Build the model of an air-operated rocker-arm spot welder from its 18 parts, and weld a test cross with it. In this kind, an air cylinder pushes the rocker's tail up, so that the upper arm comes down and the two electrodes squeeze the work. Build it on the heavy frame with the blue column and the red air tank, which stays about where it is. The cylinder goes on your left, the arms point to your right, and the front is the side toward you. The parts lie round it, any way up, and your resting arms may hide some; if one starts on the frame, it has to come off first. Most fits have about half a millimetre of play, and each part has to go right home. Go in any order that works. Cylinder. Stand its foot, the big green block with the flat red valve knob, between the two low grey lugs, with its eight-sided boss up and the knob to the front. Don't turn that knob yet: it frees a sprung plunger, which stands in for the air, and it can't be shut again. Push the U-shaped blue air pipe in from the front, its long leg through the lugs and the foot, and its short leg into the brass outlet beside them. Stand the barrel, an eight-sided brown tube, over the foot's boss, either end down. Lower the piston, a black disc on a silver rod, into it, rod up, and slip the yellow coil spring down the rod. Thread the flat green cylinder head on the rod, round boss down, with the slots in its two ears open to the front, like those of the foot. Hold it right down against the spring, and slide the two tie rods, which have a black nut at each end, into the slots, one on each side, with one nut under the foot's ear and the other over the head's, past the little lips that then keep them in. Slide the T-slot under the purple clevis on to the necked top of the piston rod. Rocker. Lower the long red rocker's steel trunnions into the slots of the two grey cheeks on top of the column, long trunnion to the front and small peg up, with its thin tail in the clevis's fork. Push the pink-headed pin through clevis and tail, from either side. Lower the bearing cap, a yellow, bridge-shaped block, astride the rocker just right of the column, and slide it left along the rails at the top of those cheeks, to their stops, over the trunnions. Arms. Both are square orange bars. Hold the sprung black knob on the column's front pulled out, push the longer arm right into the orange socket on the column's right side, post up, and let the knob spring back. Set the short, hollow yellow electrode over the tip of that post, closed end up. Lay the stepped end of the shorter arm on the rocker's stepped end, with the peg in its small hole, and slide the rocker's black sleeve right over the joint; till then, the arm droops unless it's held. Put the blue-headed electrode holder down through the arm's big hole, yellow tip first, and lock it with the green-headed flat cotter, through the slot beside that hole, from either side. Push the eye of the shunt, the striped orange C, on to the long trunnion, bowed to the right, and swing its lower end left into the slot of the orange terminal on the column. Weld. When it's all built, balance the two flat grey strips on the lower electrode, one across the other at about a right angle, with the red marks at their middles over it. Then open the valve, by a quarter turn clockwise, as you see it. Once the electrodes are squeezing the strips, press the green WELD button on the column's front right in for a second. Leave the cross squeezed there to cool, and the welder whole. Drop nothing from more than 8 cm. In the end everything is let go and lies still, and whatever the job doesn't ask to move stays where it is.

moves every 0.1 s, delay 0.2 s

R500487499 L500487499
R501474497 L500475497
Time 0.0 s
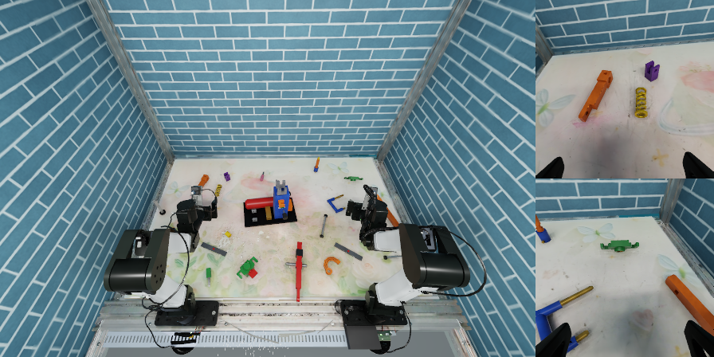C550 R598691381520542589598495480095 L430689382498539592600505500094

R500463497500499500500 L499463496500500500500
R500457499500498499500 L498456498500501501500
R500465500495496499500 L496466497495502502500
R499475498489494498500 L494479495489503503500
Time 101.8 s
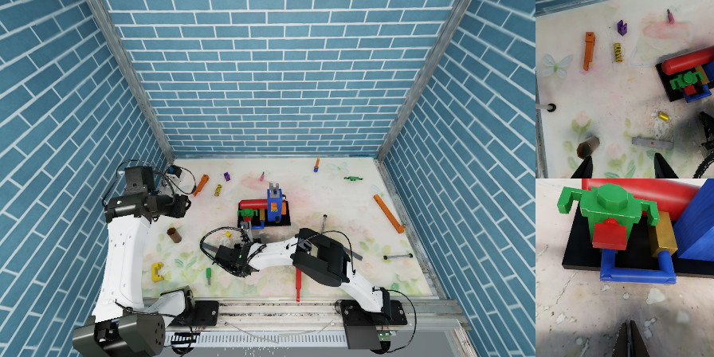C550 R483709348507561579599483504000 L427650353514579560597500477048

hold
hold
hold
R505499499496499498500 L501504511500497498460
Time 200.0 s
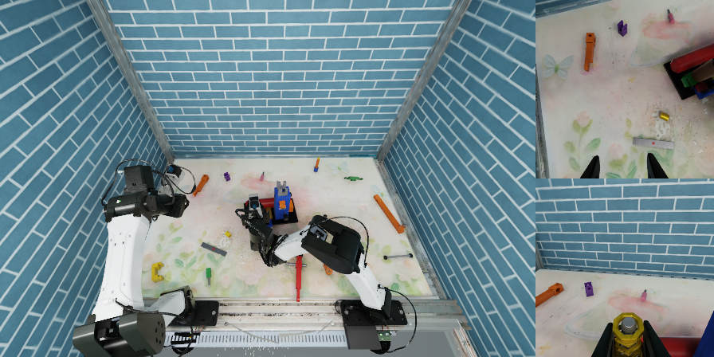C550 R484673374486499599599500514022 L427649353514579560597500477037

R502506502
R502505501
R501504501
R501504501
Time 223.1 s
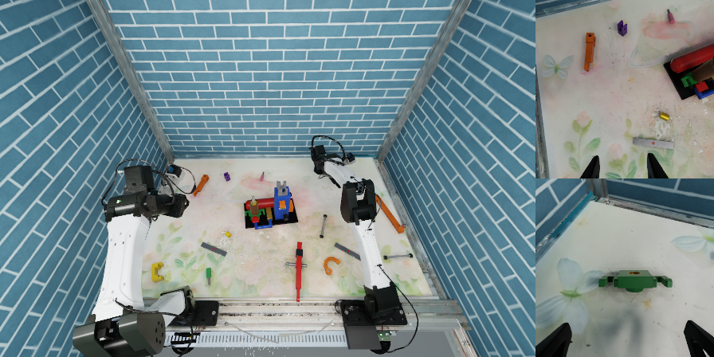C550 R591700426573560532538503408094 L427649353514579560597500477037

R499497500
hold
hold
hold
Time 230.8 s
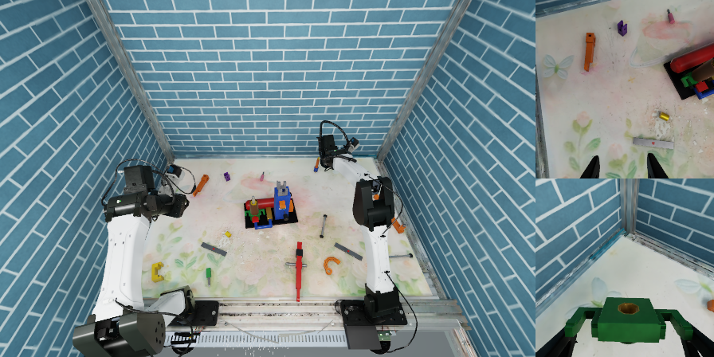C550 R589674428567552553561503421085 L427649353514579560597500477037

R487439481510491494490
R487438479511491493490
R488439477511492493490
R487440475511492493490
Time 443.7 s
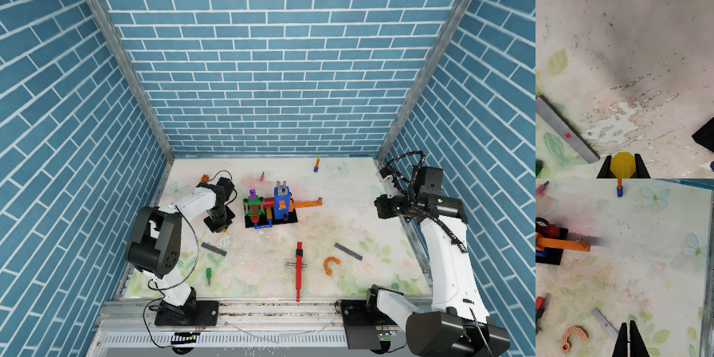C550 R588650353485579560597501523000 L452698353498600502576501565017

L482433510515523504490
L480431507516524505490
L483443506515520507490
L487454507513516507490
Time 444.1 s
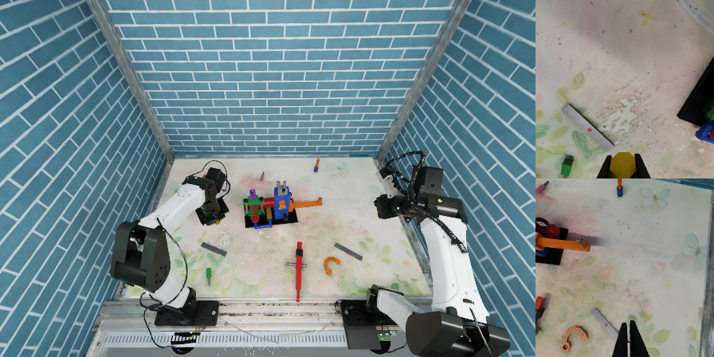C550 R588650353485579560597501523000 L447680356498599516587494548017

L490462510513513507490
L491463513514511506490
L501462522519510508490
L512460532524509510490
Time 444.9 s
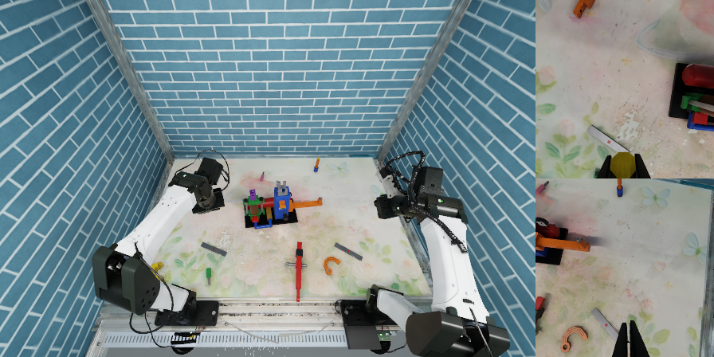C550 R588650353485579560597501523000 L447666360490592537596500528017

L530469531523505505490
L532468530523504505490
L531469528522504504490
L537467525523504503490
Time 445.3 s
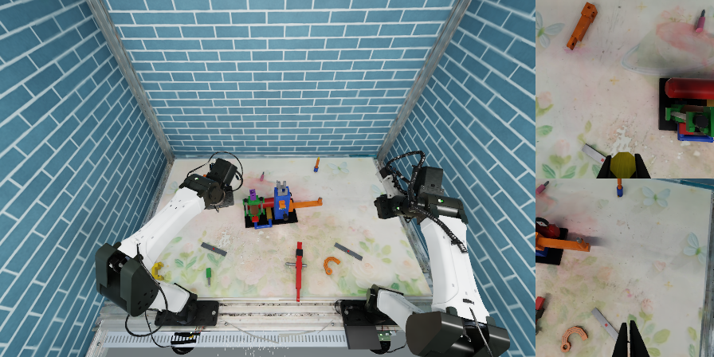C550 R588650353485579560597501523000 L455662365486585551598504519017

L538464524524503502490
L539463521524503502490
L541462518524503500490
L541460515525502499490
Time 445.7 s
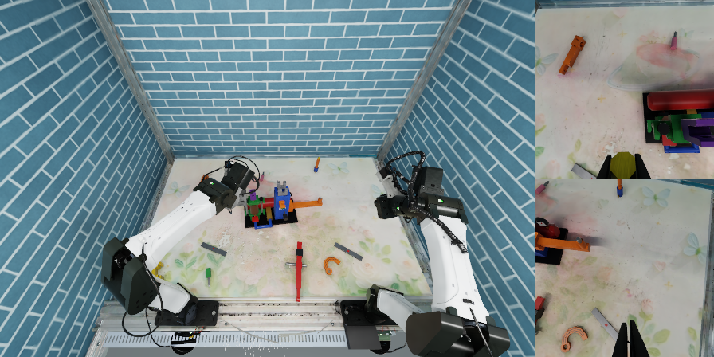C550 R588650353485579560597501523000 L466658367486576564599508512017

L542459512525502498490
L543458508524502496490
L543458506523502496490
L543457503523503495490
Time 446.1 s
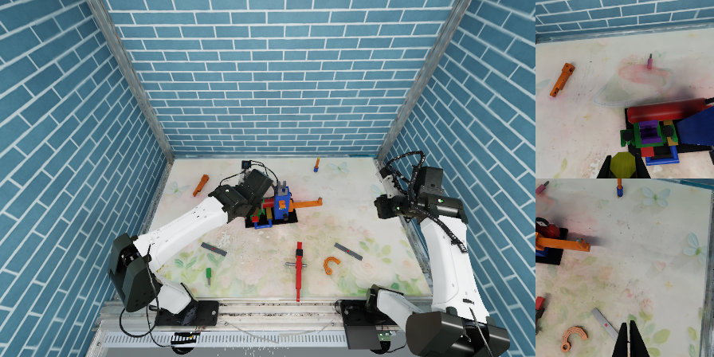C550 R588650353485579560597501523000 L480652368490562578599511505017

L531463505519501495490
L532465510518500494490
L536467515517500494490
L544468516518501494490
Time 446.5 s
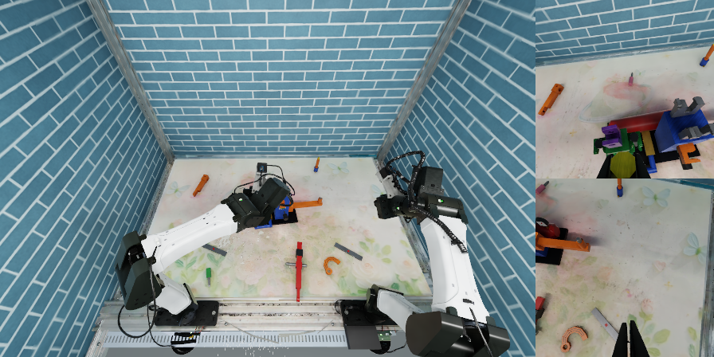C550 R588650353485579560597501523000 L490648366494552585600510501017

L549470519518502494490
L547471523518501494490
L544472526517500494490
L544474526517499493490
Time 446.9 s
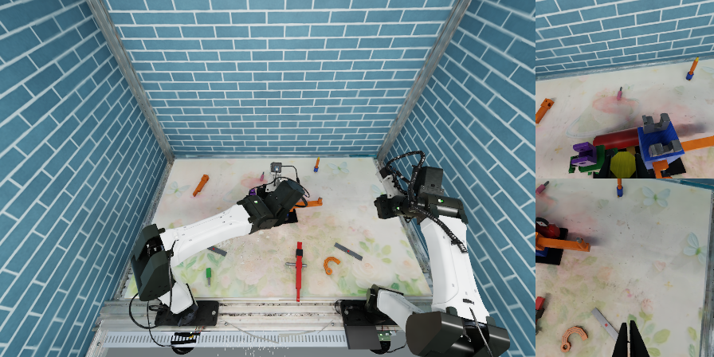C550 R588650353485579560597501523000 L504646370497542591599510499017

L545475524517498493490
L543476522517498493490
L543480521517497492490
L543483519517497492490
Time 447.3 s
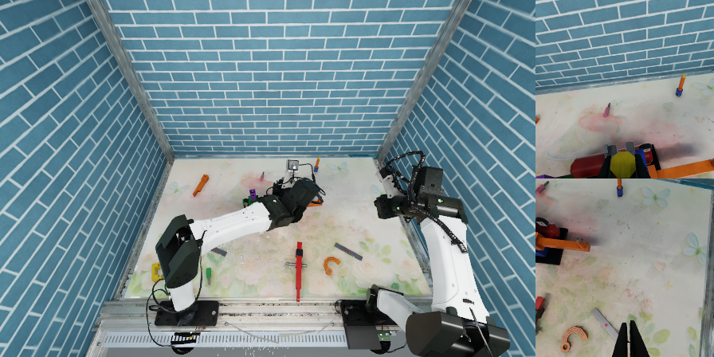C550 R588650353485579560597501523000 L515647377497534594599510500017

L540483518517496492490
L540488515516496492490
L539491513516495491490
L536491511516495490490
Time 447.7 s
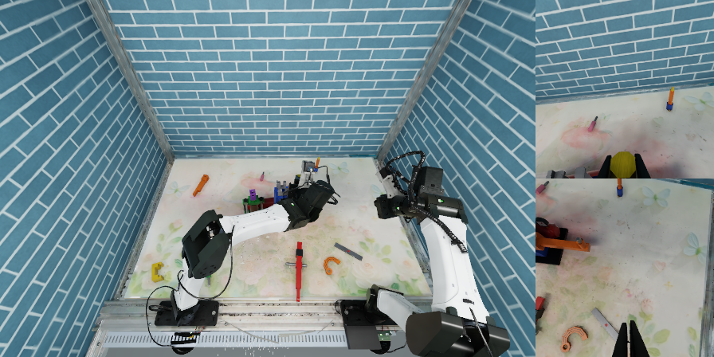C550 R588650353485579560597501523000 L527650382496524597599510502017

L534497508515495490490
L532502505514494491490
L530503504514494490490
L527509501512495490490
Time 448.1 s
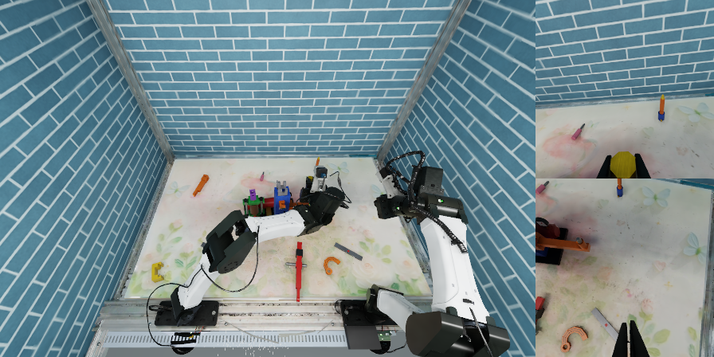C550 R588650353485579560597501523000 L538657385492514599599508507017

L523512499511495491490
L519511498509496491490
L516505498508497491490
L512502498506498492490
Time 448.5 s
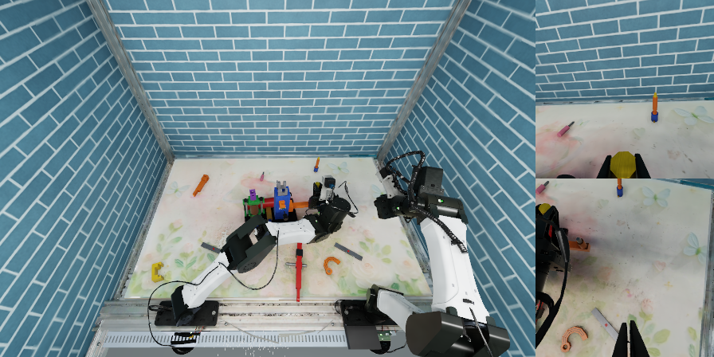C550 R588650353485579560597501523000 L547669386488505599599506512017

L510498498505499493490
L509498498504500493490
L509499498504501494490
L510500498503502495490
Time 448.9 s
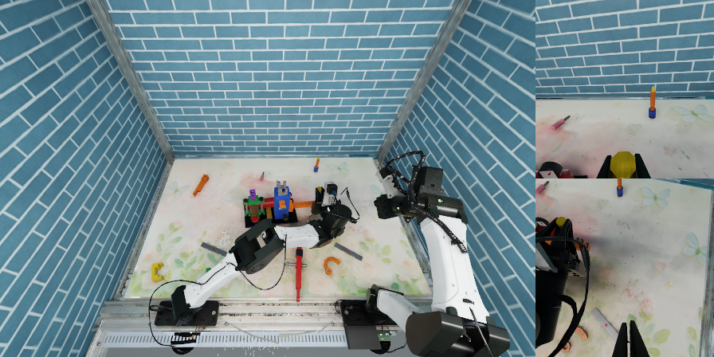C550 R588650353485579560597501523000 L549673386486504599599504514017

L510499499503502495490
L510498499503502496490
L510497499503502495490
L510498499503502495490
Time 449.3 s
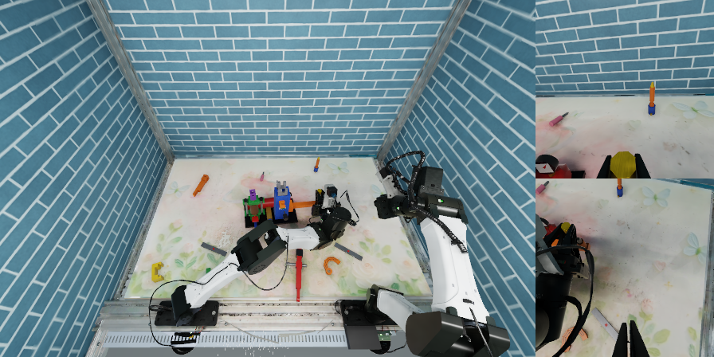C550 R588650353485579560597501523000 L549677385486503599599505514017

L510496498503502495490
L509493498503502495490
L509491499503502495490
L508489499503502495490
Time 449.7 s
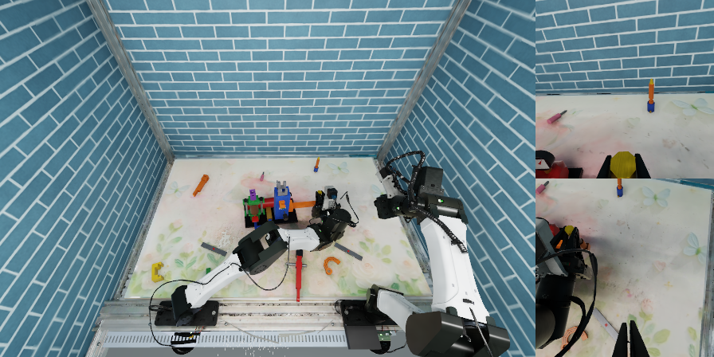C550 R588650353485579560597501523000 L550679385486504599599505514017

L508489499503502495490
L508490499503502495490
L507491499502502496490
L505495499501501498490
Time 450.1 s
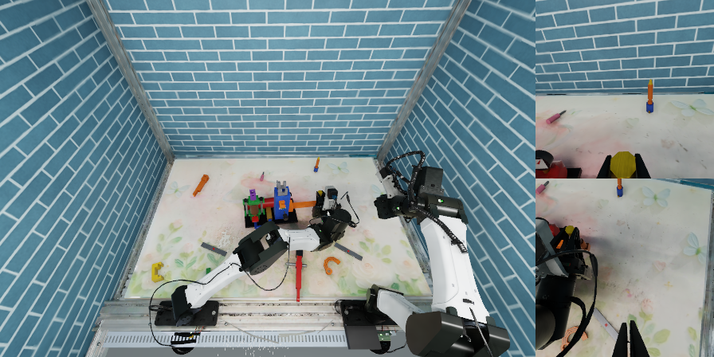C550 R588650353485579560597501523000 L551678385486503599599503514017

L502499500
hold
hold
hold
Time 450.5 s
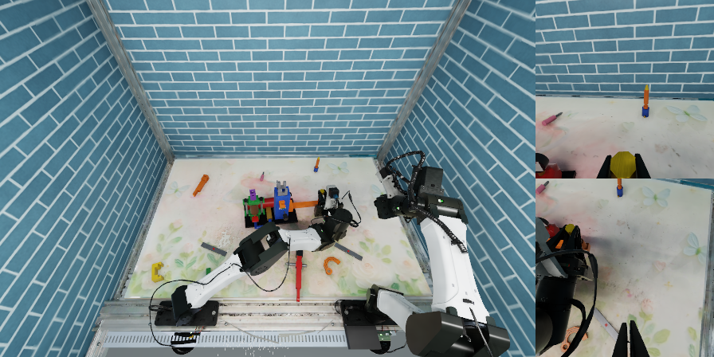C550 R588650353485579560597501523000 L552676385487502599599500513017

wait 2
L500502500
L500504500
L500505499
L500506499
L500506499
L500506498500501500490
L501506498
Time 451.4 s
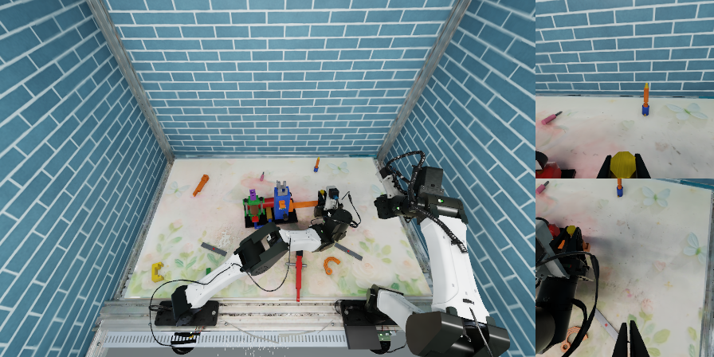C550 R588650353485579560597501523000 L552678385487502599599501513017

L500506497
L500507497
L500506497
L500506498
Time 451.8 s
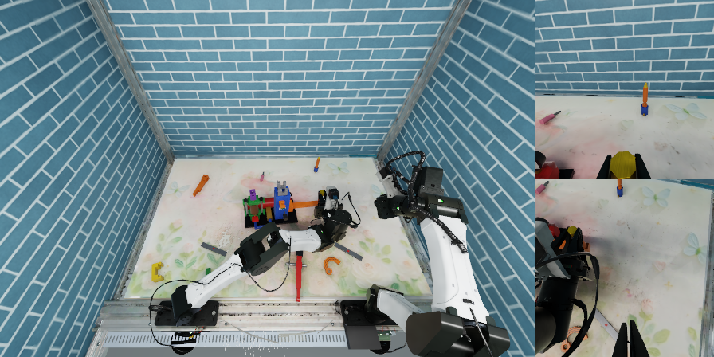C550 R588650353485579560597501523000 L552678385488502599599500512017

L499506498
L499506498
L499505498
L500503498
hold
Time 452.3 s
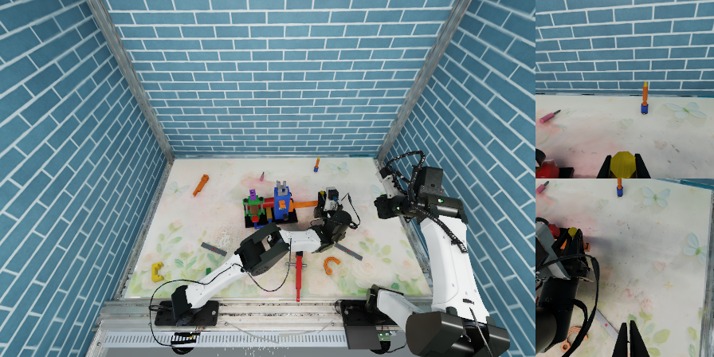C550 R588650353485579560597501523000 L552679385488502599599500512017

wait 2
L499502501
L499503501
L499503501
L499504501
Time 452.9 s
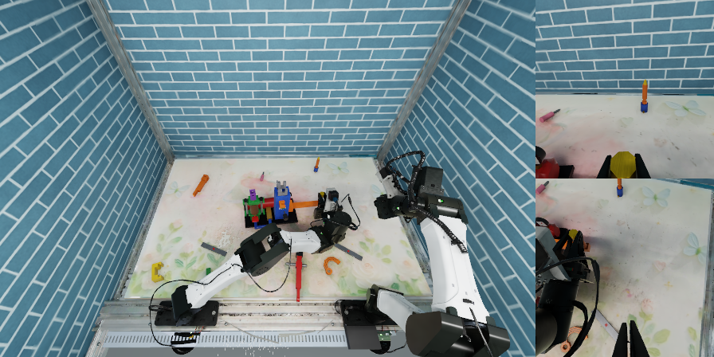C550 R588650353485579560597501523000 L552679384488502599599501512017

L499505501
L500505501
L500505501
L500504501
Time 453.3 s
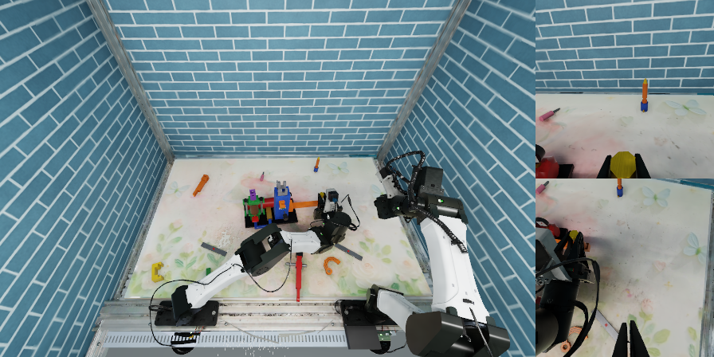C550 R588650353485579560597501523000 L552680384488502599599501512017

hold
hold
hold
hold
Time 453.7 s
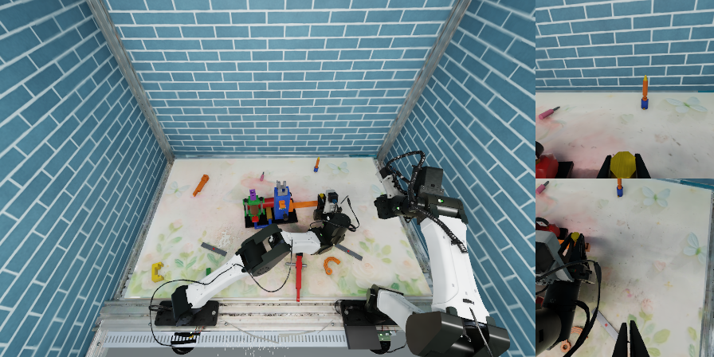C550 R588650353485579560597501523000 L552682384488502599599501512017

hold
L500500501
L500501501
L500503501
L499504501
L500504501
L500505501
L500507500
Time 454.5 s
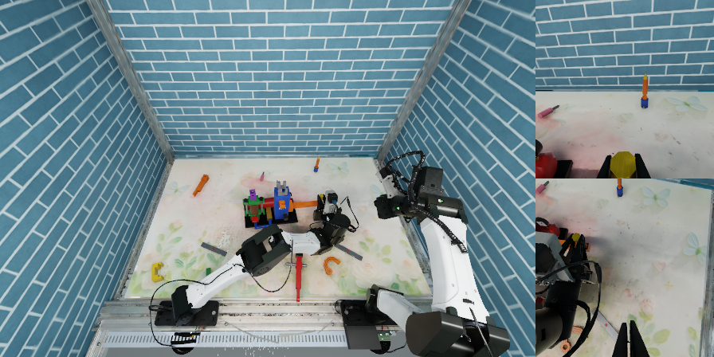C550 R588650353485579560597501523000 L552683384488502599599501512017

L500509500
L500510500
L500512501
L500514501
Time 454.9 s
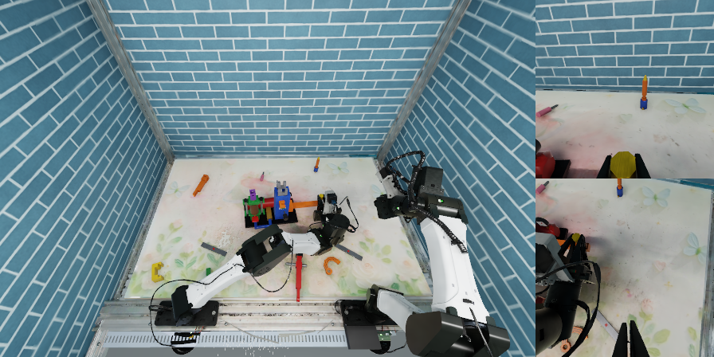C550 R588650353485579560597501523000 L552683384488501599599498512017

L500515500499500503490
L500500500500500500490
hold
hold
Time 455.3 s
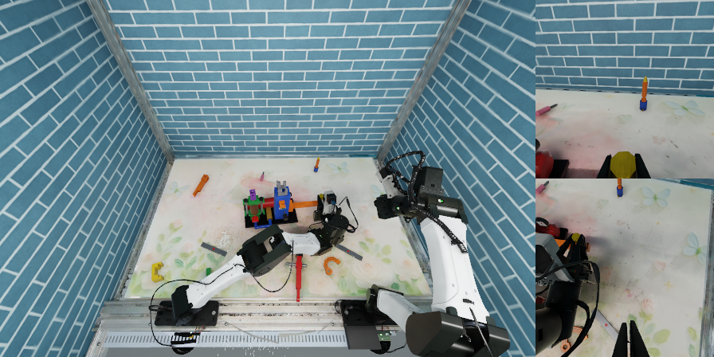C550 R588650353485579560597501523000 L552683384488500599599496512017

hold
L500501500500500501524
L500501500500500501524
L500501500500500501520
hold
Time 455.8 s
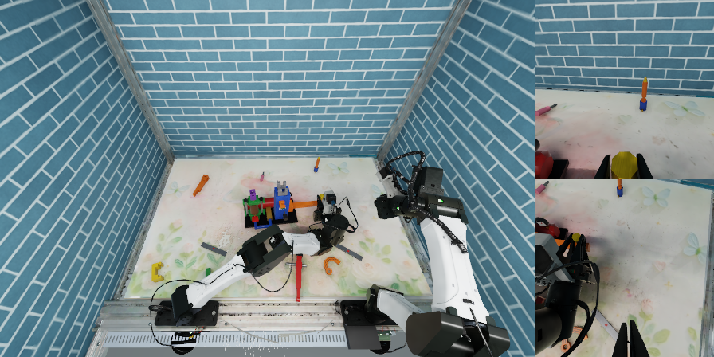C550 R588650353485579560597501523000 L552683384488500599599496512030

hold
hold
L500500498
L500499496
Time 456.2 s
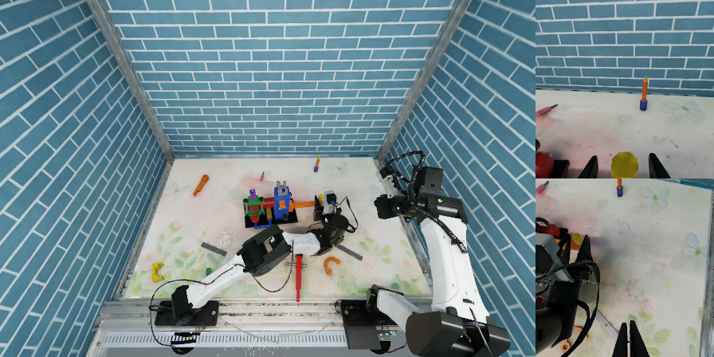C550 R588650353485579560597501523000 L552683384488500599599497512040

L500498493
L501498491
L501495485
L501491482
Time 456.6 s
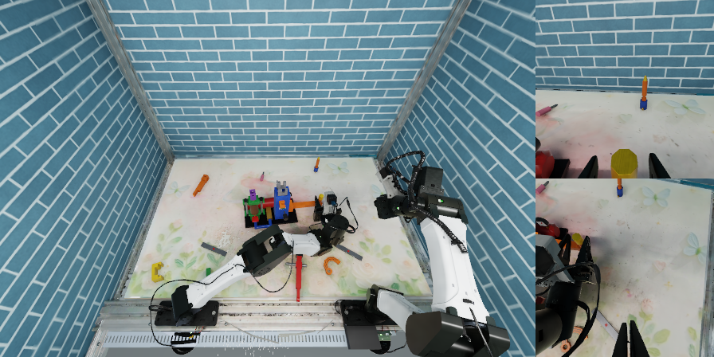C550 R588650353485579560597501523000 L553684383488500599599498512040

L500489482
L499484487501498496500
L497479490501498495500
L496478492501498495500
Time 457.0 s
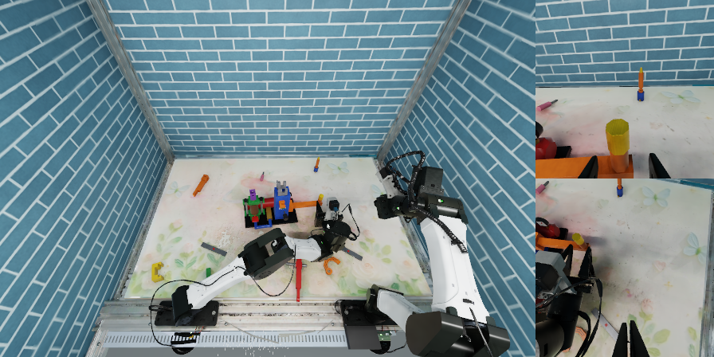C550 R588650353485579560597501523000 L554687378490501600600501510040

L496476491501498495500
L498471489502498494500
L499468488502498493500
L498467490502498493500
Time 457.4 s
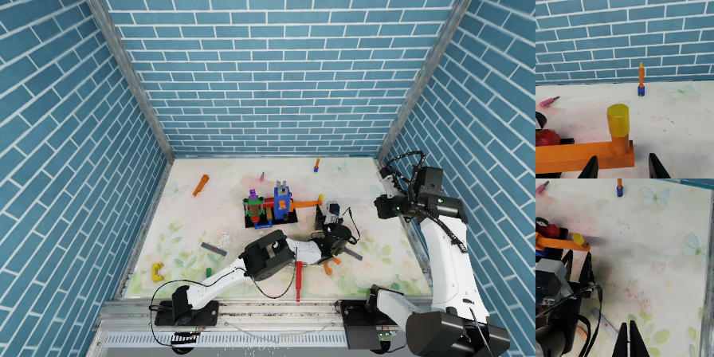C550 R588650353485579560597501523000 L554689376490502599599503510040

L497467494502498493500
L496469497502498493500
L496470499502497493500
L496472499502498494500
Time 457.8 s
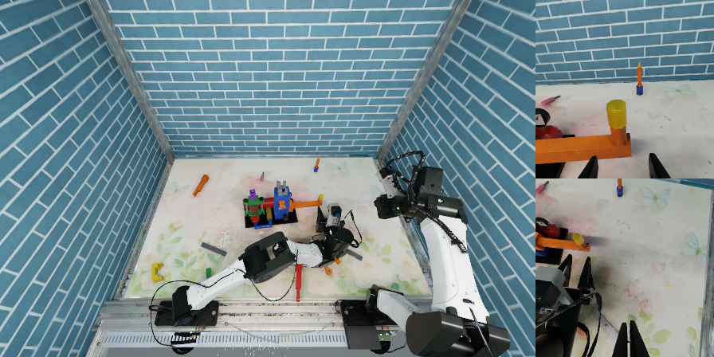C550 R588650353485579560597501523000 L555688374490502600599503510040

L496472499502498494500
L497474499502498494500
L498480499502499495500
L499491499
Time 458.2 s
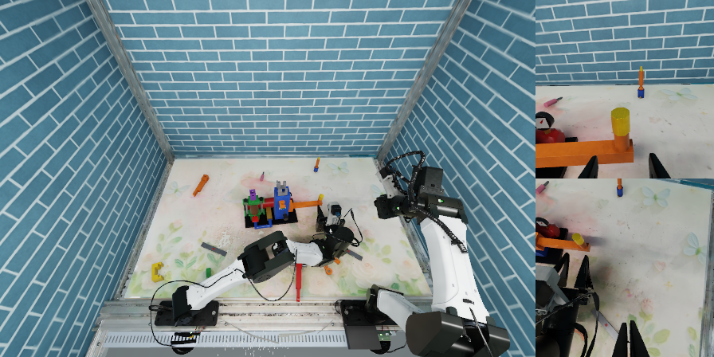C550 R588650353485579560597501523000 L554684374489501599599500511040

hold
L500505499
L501505499
L501504500
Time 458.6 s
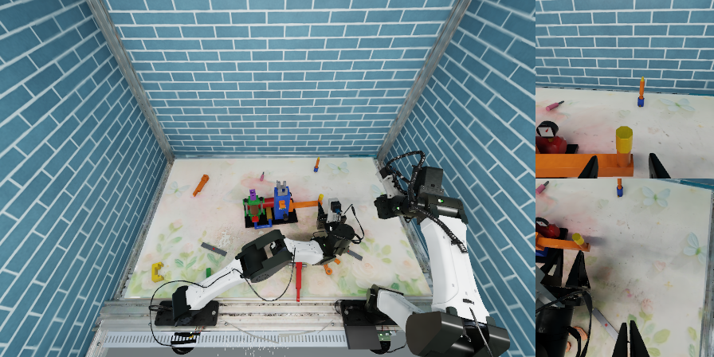C550 R588650353485579560597501523000 L554680374488500599599496512040

L501504500
L501504500
L501504500
L501504500
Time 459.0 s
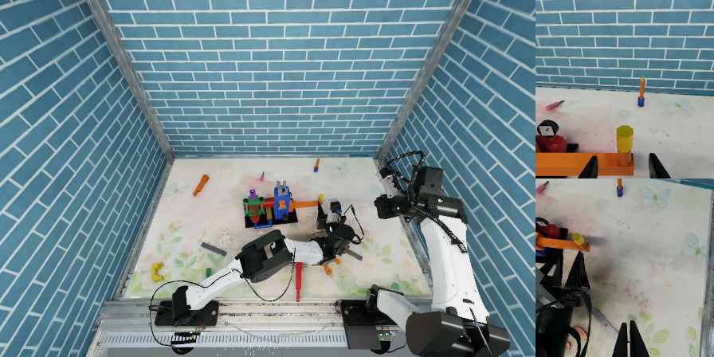C550 R588650353485579560597501523000 L553680373488500599599495512040

L501504500
L501504500
L501504500
L501504500
L501503500
L501504500
L501503500
L500503501
L500503501
L495496502499499500500
L490489504498499500500
L483476505
L477459506498499498500
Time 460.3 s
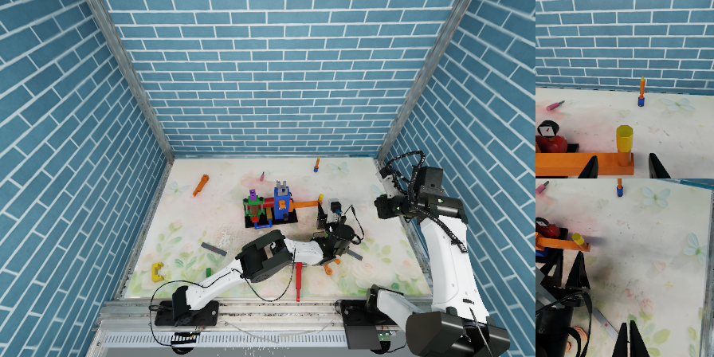C550 R588650353485579560597501523000 L553680373488500599599497512040

L478443506499499495500
L474434510500499493500
L471438512499499495500
L471453511498500499500
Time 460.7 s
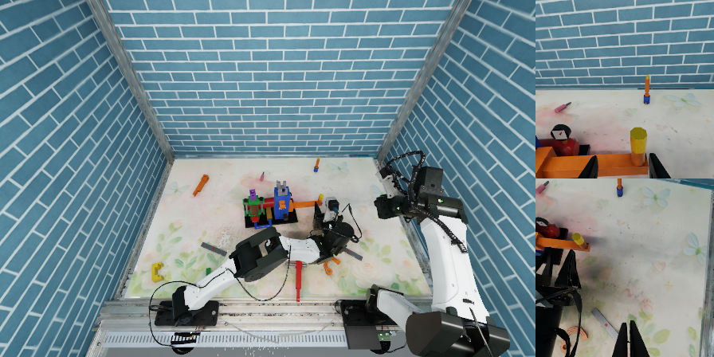C550 R588650353485579560597501523000 L549675373488503599599500512040

R494504500497502503540 L471459515497501503500
R488509500494504507540 L469461518495503507500
R487511500492506508528 L471464518495503508500
R480518500488506510500 L469462521494505509500
